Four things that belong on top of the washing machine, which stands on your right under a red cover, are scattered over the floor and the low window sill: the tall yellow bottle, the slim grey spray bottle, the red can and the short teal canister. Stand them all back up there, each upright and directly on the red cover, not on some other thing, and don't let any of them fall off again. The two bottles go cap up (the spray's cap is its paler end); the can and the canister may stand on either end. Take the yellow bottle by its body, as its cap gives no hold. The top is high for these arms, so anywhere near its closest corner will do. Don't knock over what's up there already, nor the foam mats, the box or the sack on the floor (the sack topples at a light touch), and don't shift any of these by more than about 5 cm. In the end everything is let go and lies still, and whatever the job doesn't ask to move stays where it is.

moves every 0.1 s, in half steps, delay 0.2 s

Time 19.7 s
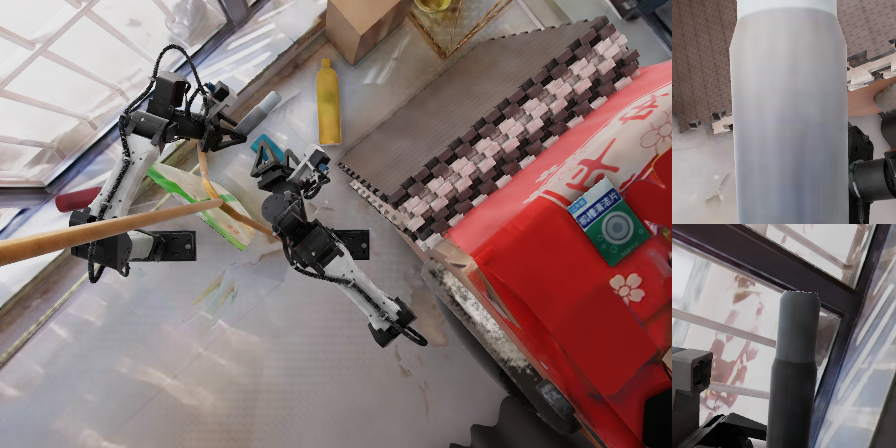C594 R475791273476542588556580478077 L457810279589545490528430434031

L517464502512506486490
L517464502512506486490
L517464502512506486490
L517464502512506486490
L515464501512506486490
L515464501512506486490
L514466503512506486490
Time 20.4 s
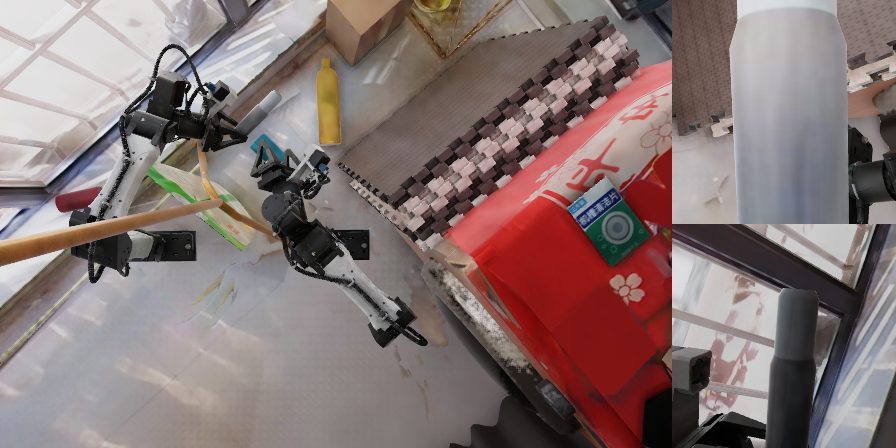C594 R475791273476541588556580478077 L457810279589544490527430434031

L512468504511506488490
L512468504511504488490
L512470504511504488490
L512470504511504488490
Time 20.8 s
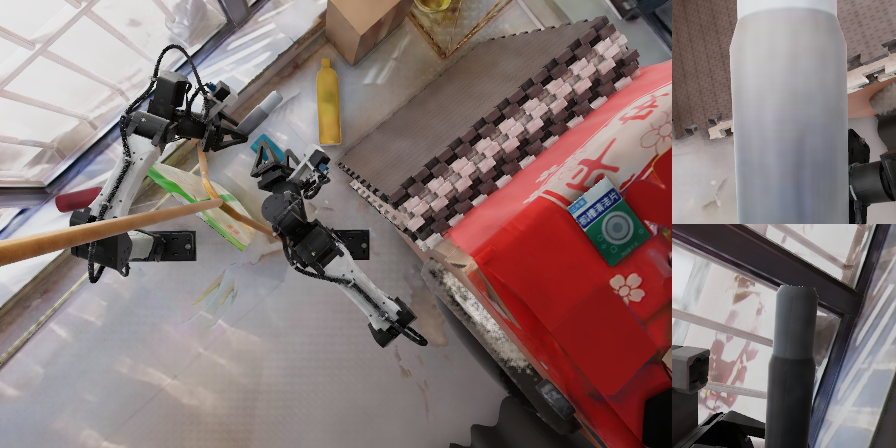C594 R475791273476541588556580478077 L458810279589543489526430433031

L510470503510504489490
L511472501508504488490
L511472501508504488490
L511472501508504488490
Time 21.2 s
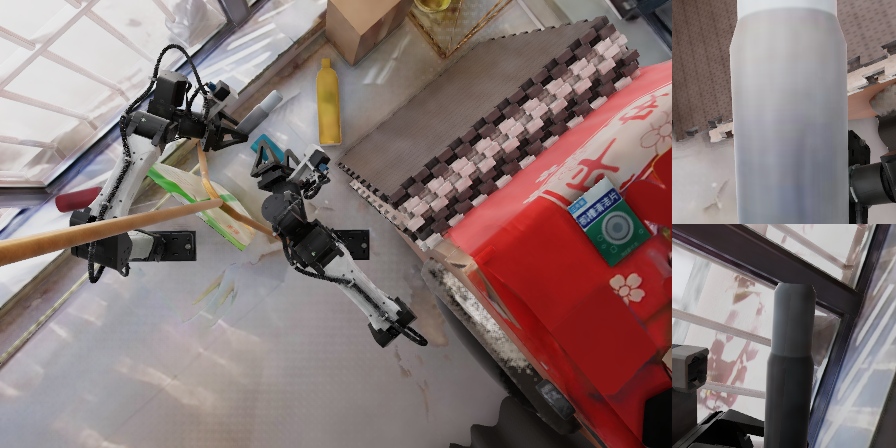C594 R475791273476541588556580478077 L458809279590543490526430433031

L509472500508504488490
L509472500510504489490
L509474500509504491490
L507478499508504493490
L506478501508504493490
L506478501508504493490
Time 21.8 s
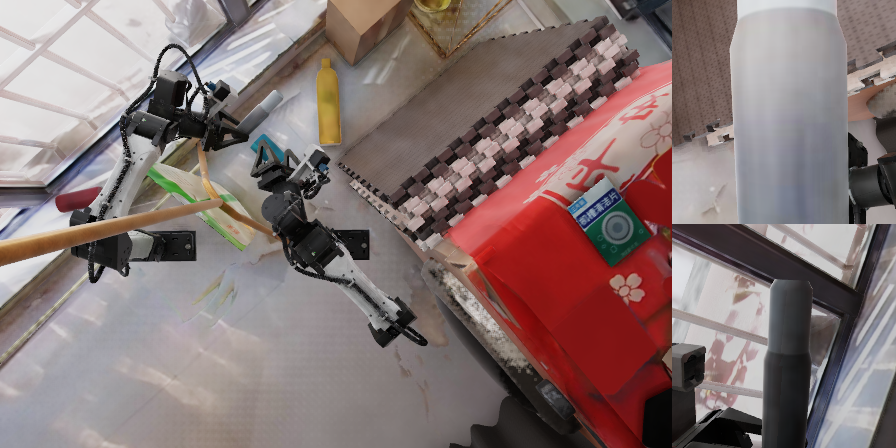C594 R475791273476541588556580478077 L458809279590542489524430432031

L506478501508504493490
R491514518497500501500 L506478501508504493490
R482528536495500502500 L506478501508504493490
R473542556492500503500 L506478501508502493490
R465552567489500503500 L505478503508502493490
R464546560491496504500 L504482502507502495490
R465534554496494507500 L502484501506502497490
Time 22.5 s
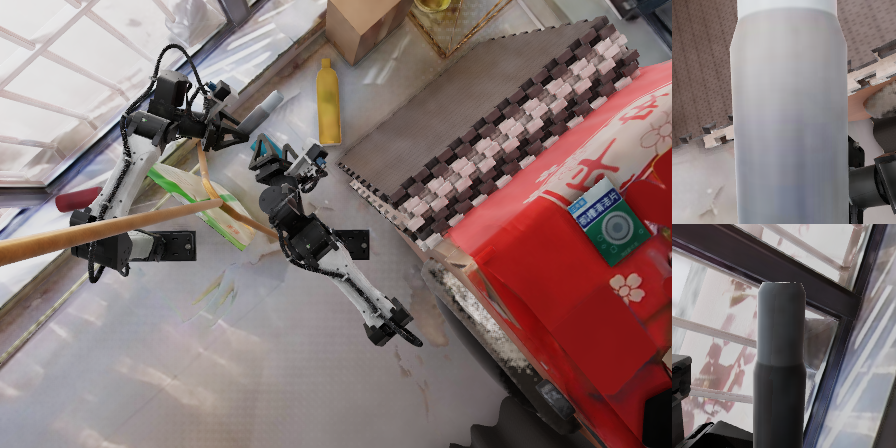C594 R474793276477542588556580476077 L458808279591541489523430432031

R468522549500494509500 L502484501506502497490
R471514548503496508500 L502484501506500497490
R474512536502494505500 L502486501506500497490
R479512532501496503500 L502488501505500498490
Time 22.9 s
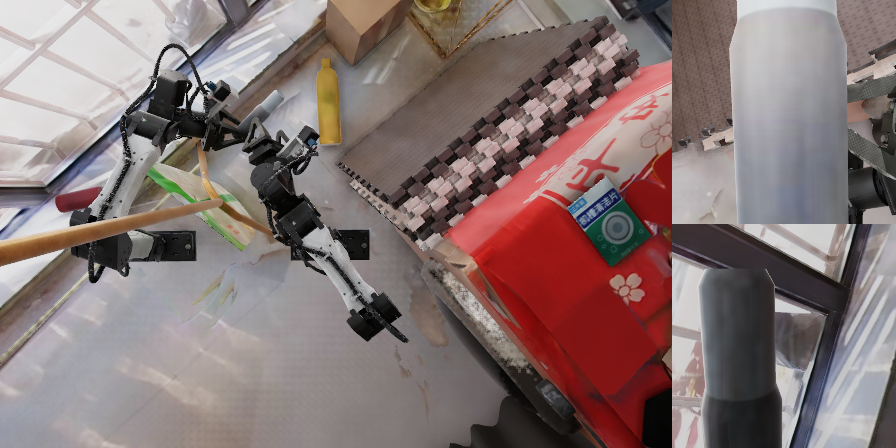C594 R469803285478548585556578471077 L459807279591540489522430432031

R484510527 L502488501
R486512527 L500488500
R489512526 L500488500
R490512524 L500488500
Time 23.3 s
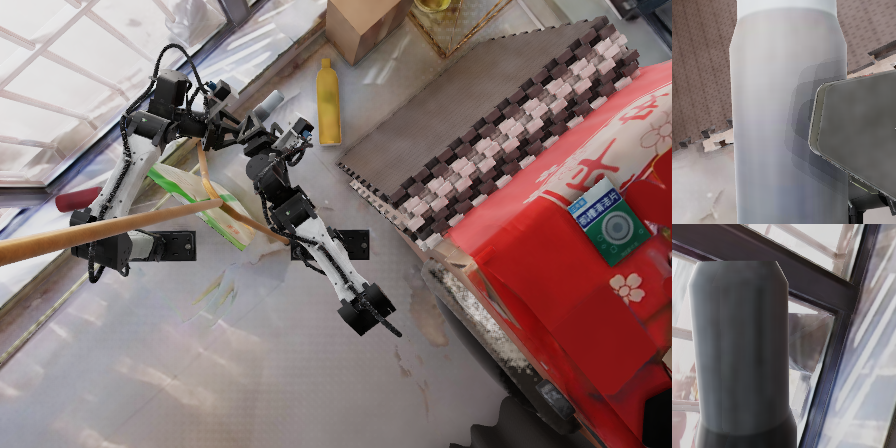C594 R466804289477547585555579471077 L459807279591540489522431431031

R491510518 L500488500
R492510516 L500488500
R491512518 L500488500
R493514519 L500488500
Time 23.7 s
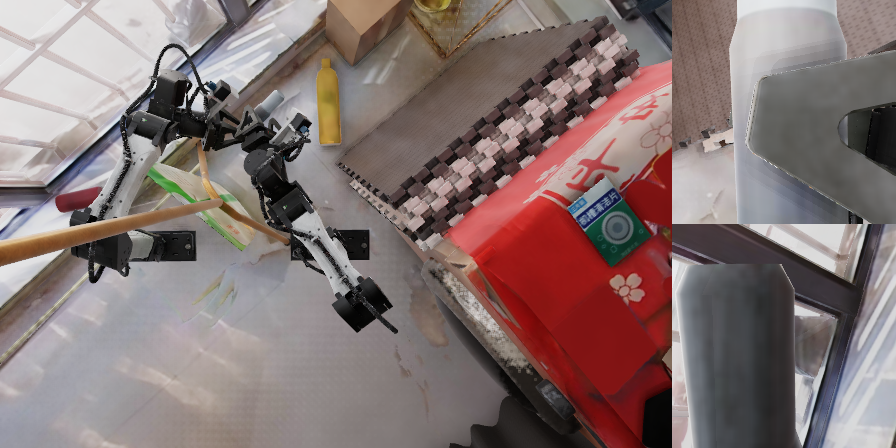C594 R465806292478546586554579472077 L459807279591540489522431431031

R494514515 L500488500
R497510510 L500490500
R498508508 L502492501
R499510506498494499500 L502496501
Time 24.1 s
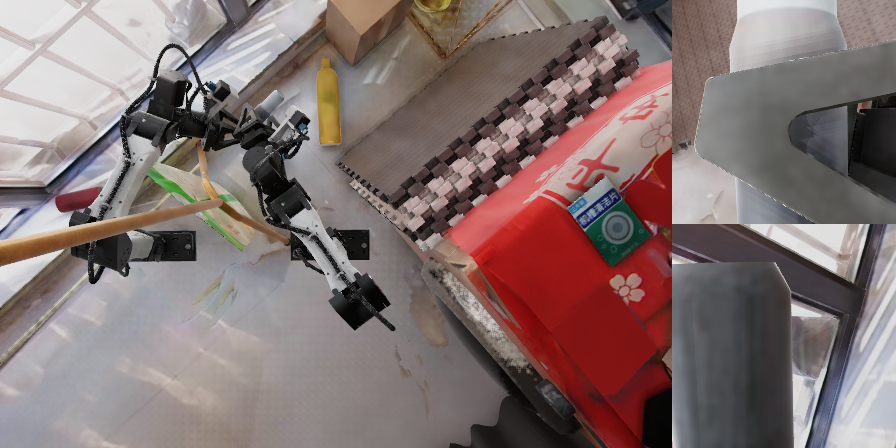C594 R464806293477546586554579472077 L459807279591540489522431431031

R499510506496494498500
R499510506496494498500
R497508505496494498500
R497508505497496496500
